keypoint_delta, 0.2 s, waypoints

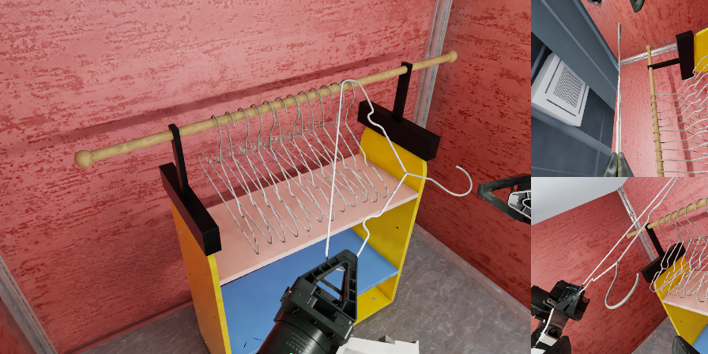R 296 323 405, -98 -17 11, 2 47 88, 71. L 78 328 301, 57 -25 78, -14 91 39, 2. Camera 952, -2 57 82, 100 3 0

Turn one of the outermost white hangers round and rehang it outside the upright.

R500500500500502504500497496 L501501500498498501497506505
